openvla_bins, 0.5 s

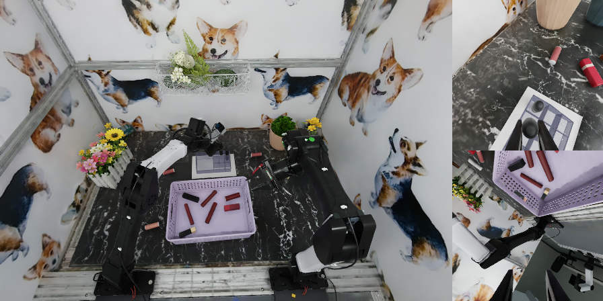R 86 109 704, -82 43 36, 44 90 -7, 34. L -29 -23 1011, 64 6 77, 58 62 -53, 16. Camera 889, 0 -64 -77

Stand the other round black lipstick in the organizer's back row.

128 128 128 128 128 128 93 128 135 136 128 128 128 22
